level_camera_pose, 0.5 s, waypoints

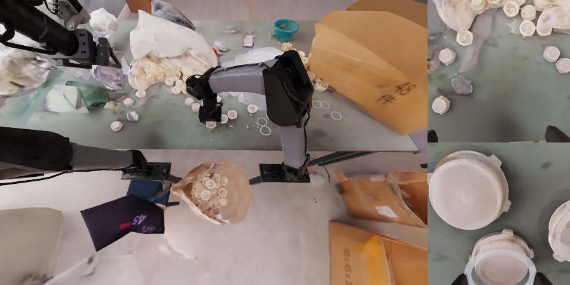R -17 530 339, 0 100 0, 100 0 -2, 55. L -350 244 372, 1 87 49, 100 0 -1, 92. Camera 565, -1 92 39, 100 1 0
R496632335500600500600500498055 L412561343501587549600500499092

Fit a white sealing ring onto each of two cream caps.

R496636335501600500600499497049
